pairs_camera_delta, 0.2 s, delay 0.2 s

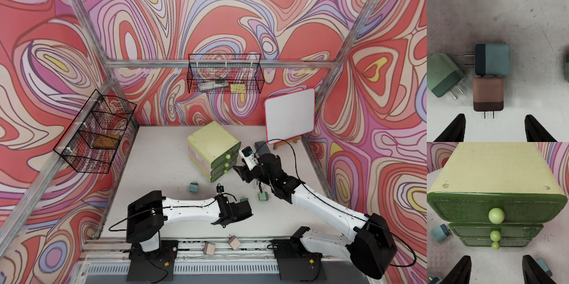R 119 101 798, -59 -22 78, 75 -51 42, 51. L 37 324 796, -1 32 95, 100 -6 3, 61. Camera 883, 0 -64 -77

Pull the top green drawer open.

R: position x=+0 y=+1 z=+1 rotation rx=-0.5 ry=+0.3 rz=+0.1 grip=-1 | L: position x=-3 y=-1 z=+1 rotation rx=-0.1 ry=-0.6 rz=+0.4 grip=+1
